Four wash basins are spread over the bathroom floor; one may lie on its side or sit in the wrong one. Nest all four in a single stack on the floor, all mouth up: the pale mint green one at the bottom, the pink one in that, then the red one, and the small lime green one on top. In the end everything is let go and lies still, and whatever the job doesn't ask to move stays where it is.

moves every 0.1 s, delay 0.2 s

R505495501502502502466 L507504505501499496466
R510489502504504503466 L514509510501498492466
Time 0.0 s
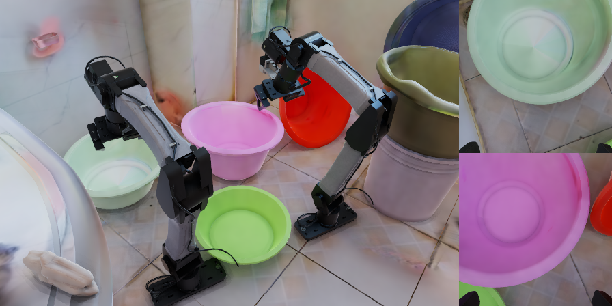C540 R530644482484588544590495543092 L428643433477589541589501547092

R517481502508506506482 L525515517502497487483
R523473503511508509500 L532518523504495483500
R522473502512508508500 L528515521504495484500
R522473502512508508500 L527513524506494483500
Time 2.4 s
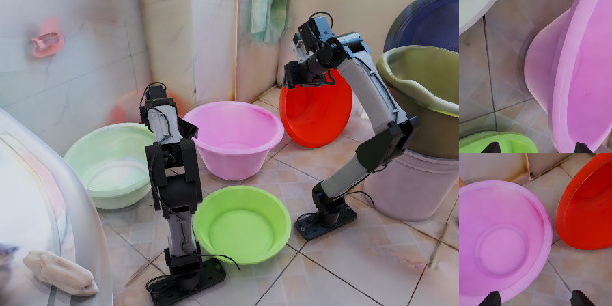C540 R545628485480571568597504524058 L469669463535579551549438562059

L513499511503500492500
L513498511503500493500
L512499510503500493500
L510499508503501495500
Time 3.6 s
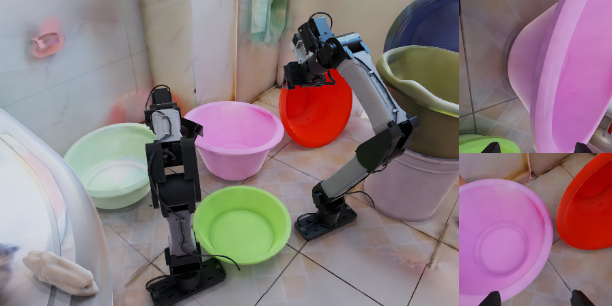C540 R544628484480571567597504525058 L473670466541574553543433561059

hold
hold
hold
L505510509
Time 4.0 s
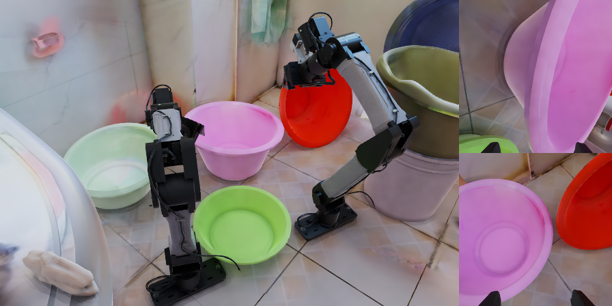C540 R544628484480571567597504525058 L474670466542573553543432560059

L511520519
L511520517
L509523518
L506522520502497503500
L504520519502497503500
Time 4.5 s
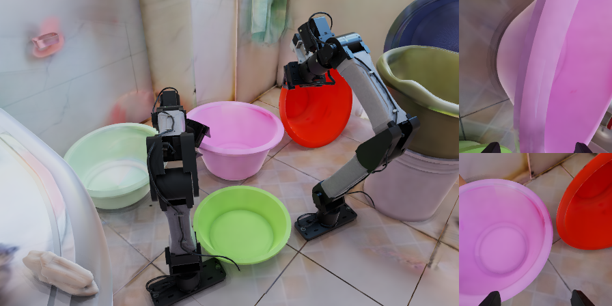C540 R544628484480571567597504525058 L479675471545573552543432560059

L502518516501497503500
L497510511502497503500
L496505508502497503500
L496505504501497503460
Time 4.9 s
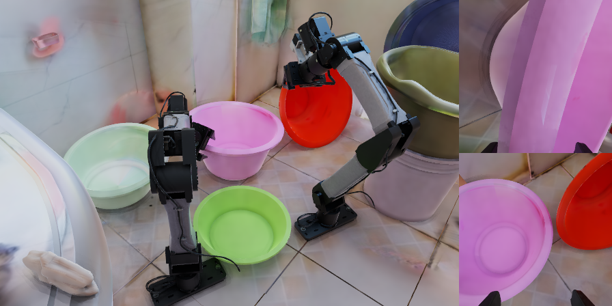C540 R544628484480571567597504525058 L482681475545572552543431559059

L496506503500497503460
L496506501499498503462
L496504500499498503478
L495503500499498503479
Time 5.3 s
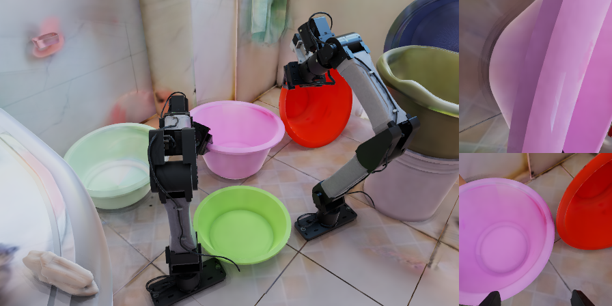C540 R544628484480571567597504525058 L482681476544572554542431558022

L495503499499498503479
L496495503504499501490
L497488506509500499490
L497476503515500497490
L498462500519500495490
L496450490520499496490
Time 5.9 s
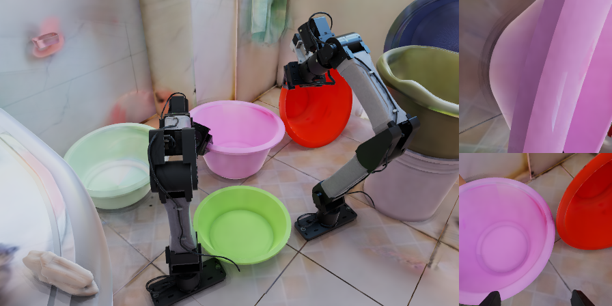C540 R544628484480571567597504525058 L482681477545570555541429557022

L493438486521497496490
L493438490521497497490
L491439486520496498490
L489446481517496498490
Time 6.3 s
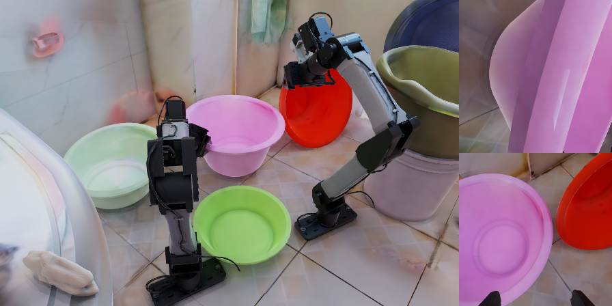C540 R544628484480571567597504525058 L481673471545564563537423552022

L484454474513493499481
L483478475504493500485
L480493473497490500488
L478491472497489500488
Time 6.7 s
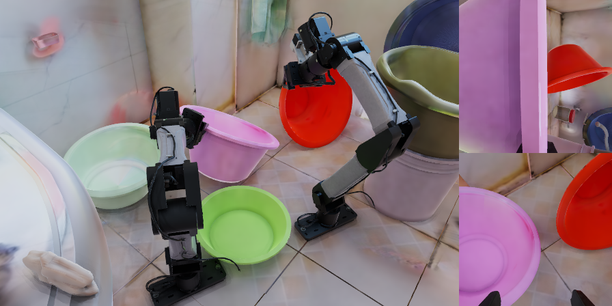C540 R544628484480571567597504525058 L479653466545546577534412533013

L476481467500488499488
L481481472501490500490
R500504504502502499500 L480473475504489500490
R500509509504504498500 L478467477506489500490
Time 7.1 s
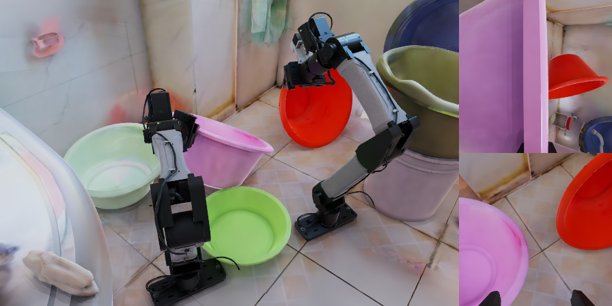C540 R544628484480571567597504525058 L472651459538548579529413539013

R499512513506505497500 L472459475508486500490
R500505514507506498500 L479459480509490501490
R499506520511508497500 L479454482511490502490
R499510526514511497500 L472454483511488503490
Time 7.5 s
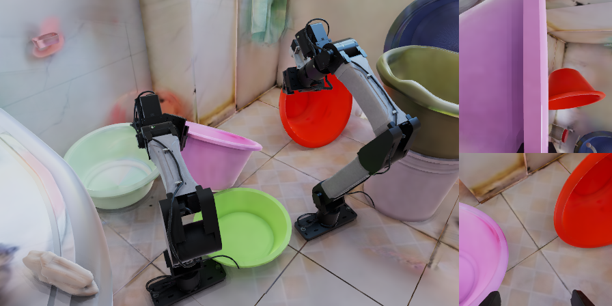C540 R544634486484572567597500523058 L465648453529549582522413544013

R500515529516513496500 L466454482511485503490
R500514533518515496500 L460456484512482505490
R500511536521516496500 L458460485511482506490
R500506533520515497500 L462464487510484506490
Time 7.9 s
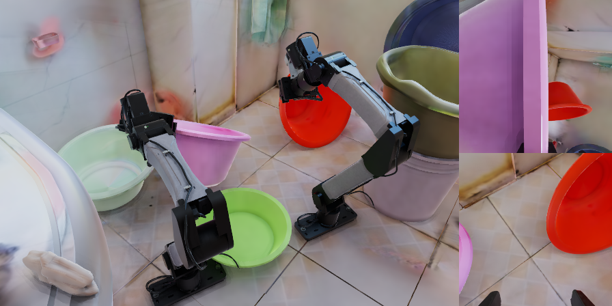C540 R544643491494567574598492516058 L455643449518547587513412545013

R501506533521516497500 L459468489509483506490
R501505533522516497500 L456473491508482506490
R500507530521515497500 L457476492508482507490
R499511531521516496500 L453480495507481507490
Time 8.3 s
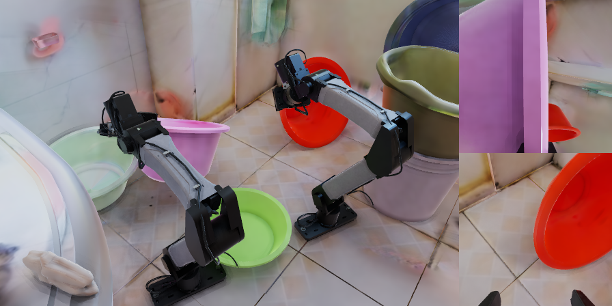C540 R543652500506556583599484504058 L444641446505545589504411545013

R498514534523517495500 L447483496506478509490
R498509527519515496500 L449485497505479511490
R499508525519515495500 L454485497504481513490
R498502524520514496500 L457486496503482516490
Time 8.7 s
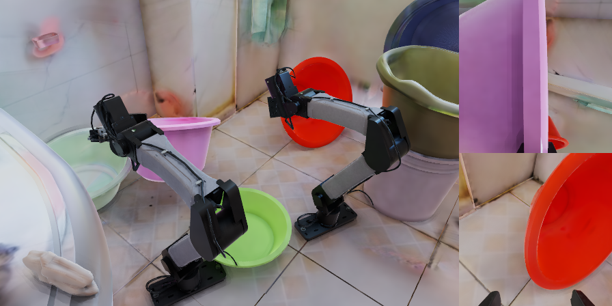C540 R543663507520543588597477489058 L440640445502542591494410542013

R499503519517513496500 L458487496502483517490
R499505516515512496500 L458487496502483517490
R499501513515511497500 L458487496502483517490
R500502512513510497500 L459487495502483517490
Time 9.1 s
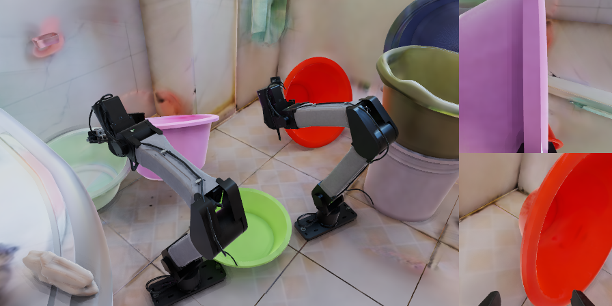C540 R542668514531530590594476476058 L439640445502542591492410542013

R500504509511509497500 L460487496502484517490
R499502507510508497500 L462488496501484517490
R500501505508507497500 L470492497500487514490
R499502504507507497500 L477495497499489511490
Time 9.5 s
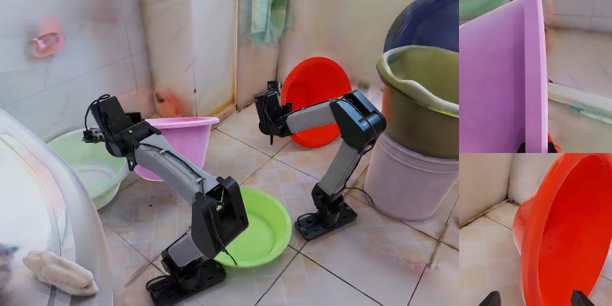C540 R542670518538520590591476467058 L435638445495539592495408539013

R499504503506507497500 L479496497499489510490
R499507502505506497500 L483498496498491507490
R499507501504505497500 L486500496498492505490
R499504499502504498500 L488500496498493505490
